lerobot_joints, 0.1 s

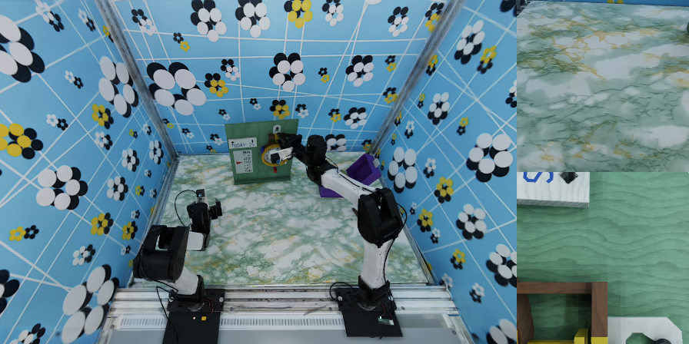R joints 24 114 89 26 -17 -90, 541 -15 310, 76 65 1, 0 -1 100, 24. L joints -3 88 18 48 -13 -4, 372 317 75, 91 16 -39, 16 -99 -2, 93. Camera -129 66 893, 64 1 -77, 0 -100 -2
{"right_j1.pos": 23.6, "right_j2.pos": 114.1, "right_j3.pos": 89.0, "right_j4.pos": 25.8, "right_j5.pos": -17.3, "right_j6.pos": -89.8, "right_grip.pos": 26, "left_j1.pos": -3.1, "left_j2.pos": 88.5, "left_j3.pos": 18.0, "left_j4.pos": 48.0, "left_j5.pos": -12.6, "left_j6.pos": -3.6, "left_grip.pos": 100}

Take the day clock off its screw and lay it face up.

{"right_j1.pos": 23.6, "right_j2.pos": 112.2, "right_j3.pos": 89.9, "right_j4.pos": 26.2, "right_j5.pos": -17.3, "right_j6.pos": -89.9, "right_grip.pos": 26, "left_j1.pos": -3.1, "left_j2.pos": 88.5, "left_j3.pos": 18.0, "left_j4.pos": 48.0, "left_j5.pos": -12.6, "left_j6.pos": -3.6, "left_grip.pos": 100}
